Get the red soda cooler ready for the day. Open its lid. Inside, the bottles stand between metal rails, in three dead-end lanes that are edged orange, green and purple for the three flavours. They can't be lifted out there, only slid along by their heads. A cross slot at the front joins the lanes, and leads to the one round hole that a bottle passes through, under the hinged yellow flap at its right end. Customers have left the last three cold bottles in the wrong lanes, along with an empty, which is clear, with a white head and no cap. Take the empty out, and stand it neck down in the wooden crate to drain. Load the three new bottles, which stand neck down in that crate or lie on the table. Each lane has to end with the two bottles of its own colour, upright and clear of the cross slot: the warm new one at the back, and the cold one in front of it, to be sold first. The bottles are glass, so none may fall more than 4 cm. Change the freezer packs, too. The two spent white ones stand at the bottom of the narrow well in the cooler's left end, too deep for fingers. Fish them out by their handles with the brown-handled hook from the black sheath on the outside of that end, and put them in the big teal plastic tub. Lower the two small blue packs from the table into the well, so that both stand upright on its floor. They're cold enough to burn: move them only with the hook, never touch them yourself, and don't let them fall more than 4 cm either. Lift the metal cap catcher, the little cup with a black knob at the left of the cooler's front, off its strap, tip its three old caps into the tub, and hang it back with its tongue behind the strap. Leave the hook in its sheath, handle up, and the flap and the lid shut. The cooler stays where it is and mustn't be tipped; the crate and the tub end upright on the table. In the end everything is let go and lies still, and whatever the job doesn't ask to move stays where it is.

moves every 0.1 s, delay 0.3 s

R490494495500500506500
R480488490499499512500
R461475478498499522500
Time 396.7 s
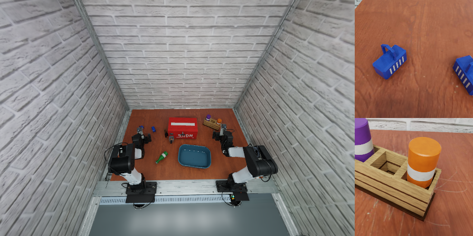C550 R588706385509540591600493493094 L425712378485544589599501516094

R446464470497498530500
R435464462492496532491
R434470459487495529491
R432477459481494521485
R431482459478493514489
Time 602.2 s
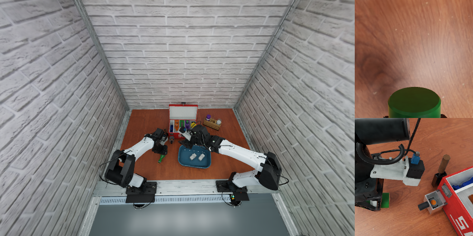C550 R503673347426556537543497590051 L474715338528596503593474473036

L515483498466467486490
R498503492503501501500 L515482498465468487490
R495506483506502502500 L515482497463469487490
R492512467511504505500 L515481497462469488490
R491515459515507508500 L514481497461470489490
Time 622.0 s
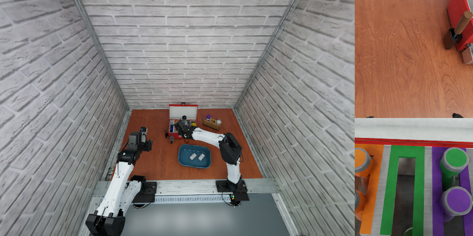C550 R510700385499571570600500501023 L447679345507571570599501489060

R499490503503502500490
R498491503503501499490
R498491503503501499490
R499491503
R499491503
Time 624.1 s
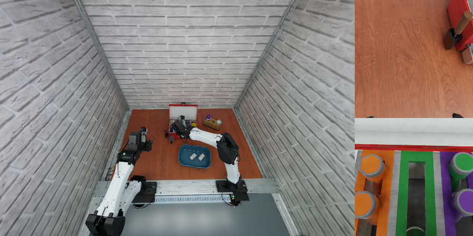C550 R508698385501569572600499499023 L447679345507571570599501489060

hold
R502497506
R504496512
R503496521
R503499529
R502503537
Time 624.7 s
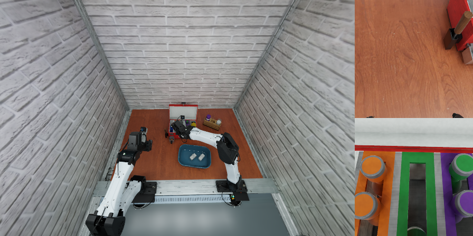C550 R508698386501569572600499499023 L447679345507571570599501489060

R503503547
R502503545
R502503539
R501508525
R500512514
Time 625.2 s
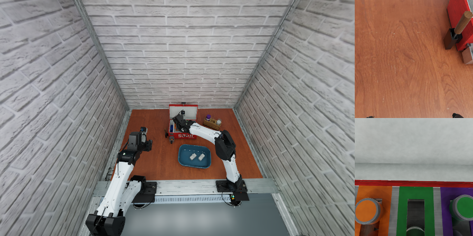C550 R508696398500569572600501499023 L447679345507571570599501489060

R500513506
R500512505
R500512505
R500513505
R500513505
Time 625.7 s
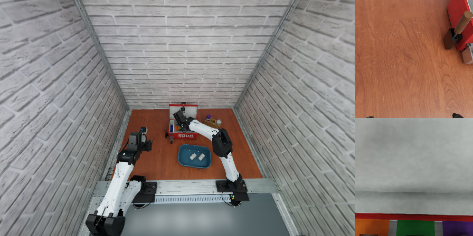C550 R508696405500569573600501500023 L447679345507571570599501489060

R500512505
R499512503
R498509500
R499504499
hold
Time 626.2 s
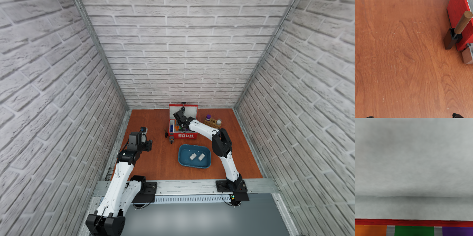C550 R509697406500569573600501499023 L447679345507571570599501489060

R499498499
R499498499
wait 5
R500499500500501500524
R500499500500501500524
R500499500500501500520
R502504498
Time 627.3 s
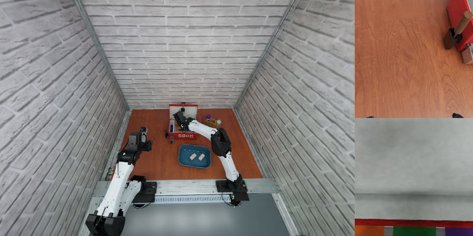C550 R508699406501569572600500499024 L447679345507571570599501489060

R502507497
R502507497
R501497494
R500487490498499499500
R501479488
R500471488500500501500
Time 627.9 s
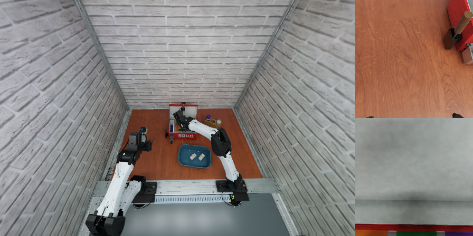C550 R508697407501568573600501499045 L447679345507571570599501489060

R505469480500502502500
R510467472501504503500
R517469462501506503488
R523478456499508501488
R522489463499508501494
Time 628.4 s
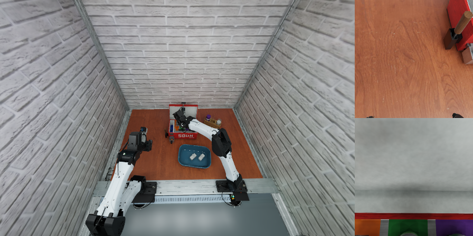C550 R510696404503571571600498497045 L447679345507571570599501489060

R518496472499507500500
R515502486499505500500
R511503496500504500500
R507500499
R505497499
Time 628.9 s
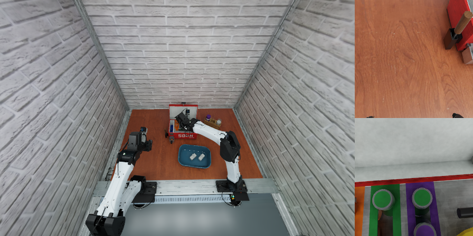C550 R517690393508571570599499489034 L447679345507571570599501489060

R504497498
R503497498
R503497498
R503497498
R503497498
R502495498
R500493499
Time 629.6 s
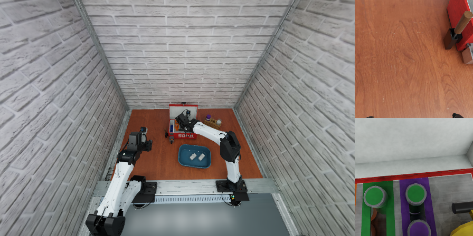C550 R518692392510571569599499487034 L447679345507571570599501489060

R500493500
R500496501
hold
hold
hold
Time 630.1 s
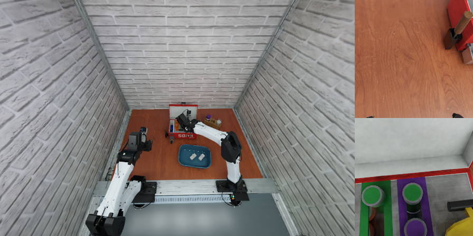C550 R519691391510571570599500487034 L447679345507571570599501489060

R500507504
R501513508
R501520510
R501528510
R499531508498498498500
R498533506497498498500
R496530504497497498500
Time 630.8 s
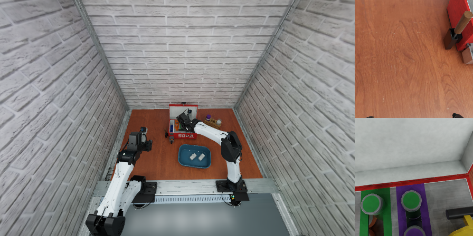C550 R520691394509569571599502485034 L447679345507571570599501489060

R496526502496497498500
R495522501496497498500
R495520500496497498500
R495521500495497497500
R495521500495497497500
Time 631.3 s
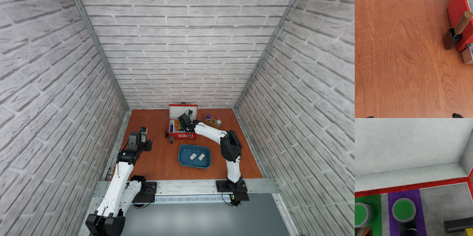C550 R521694396510568572599503484034 L447679345507571570599501489060

R496519499496498498500
R497510499498498499500
hold
R499498500
R500498500
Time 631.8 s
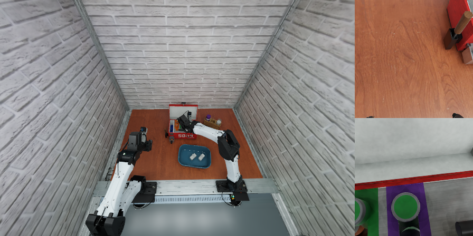C550 R521700396510571570599500485034 L447679345507571570599501489060

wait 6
R500498500
R500497500
R500498500
R500497500500501500466
R500497500500501500466
R500498500500501500478
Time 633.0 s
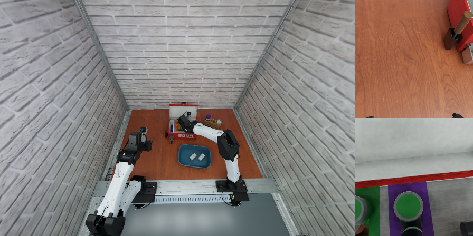C550 R520700396510571570599500486034 L447679345507571570599501489060

R500497500500500500478
R500498500500500500478
R500498500
R500498500
R500498500
R500497500
R500498500
R500498500
R500498501
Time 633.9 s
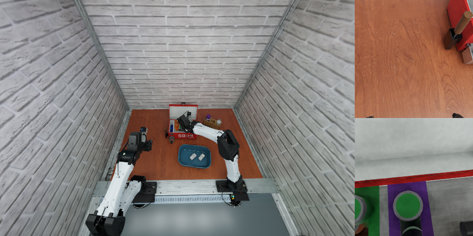C550 R520700396510571570599500486023 L447679345507571570599501489060

R500498501
R500498501
R500498501
R500498501
R500498501
R500498501
R498495496500499500490
R496493492500497500490
R496493480500493500490
R495493470500490501490
R495495468501489501490
R495498475501490501490
R496501488501494501490
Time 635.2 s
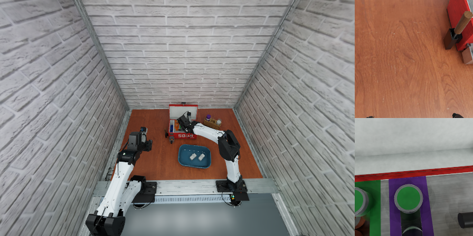C550 R520699393509572569599499489023 L447679345507571570599501489060

R496503495501496501490
R495503498501497502490
R495503498500497502490
R496503498500497501490
R496502498500497501490
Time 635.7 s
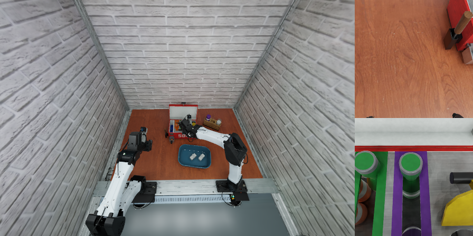C550 R520698386504572570600499496023 L447679345507571570599501489060

R496502498
R497500498
R497498499
R499498500
hold
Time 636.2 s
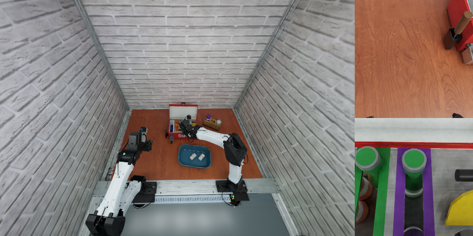C550 R520699385502572569600499498023 L447679345507571570599501489060

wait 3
R496499502
R492497503
R482497504
R472497504
R466503503
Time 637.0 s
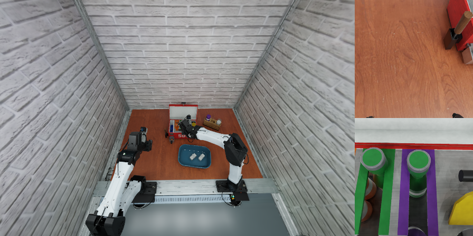C550 R519698385501571570600500499023 L447679345507571570599501489060

R460503503
R461501503
R464502503
R469506501
R464506500500502502490
